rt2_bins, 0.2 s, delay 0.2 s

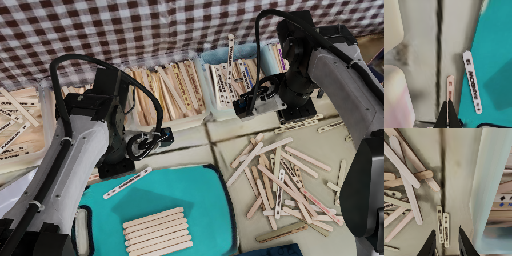R 462 -265 61, 5 1 -100, 100 3 5, 26. L 439 87 44, 7 0 -100, -99 -8 -7, 0. Camera 147 6 758, 42 -10 -90, -22 -97 1

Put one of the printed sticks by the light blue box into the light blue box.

0 125 129 121 127 133 130 182 130 130 128 128 133 125 197
